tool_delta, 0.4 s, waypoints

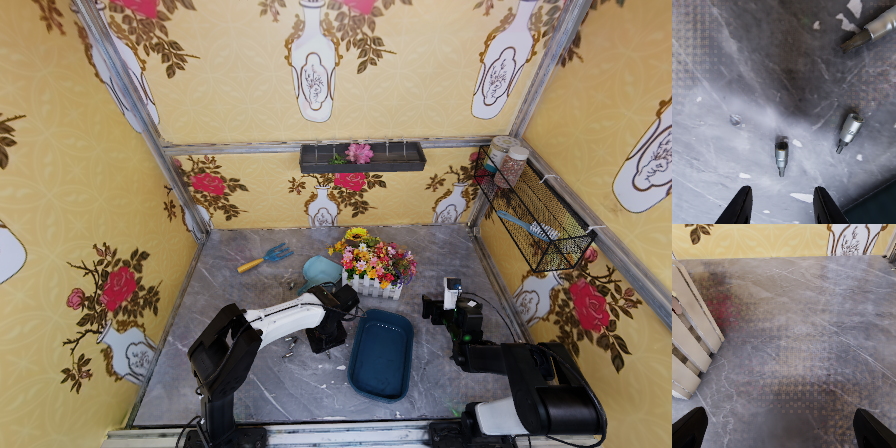R 310 808 461, -3 43 90, 100 3 2, 93. L -45 842 328, -1 100 -1, 92 1 39, 39. Camera 892, -2 71 70, 100 2 0

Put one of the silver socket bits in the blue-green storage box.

L500499538498501497499
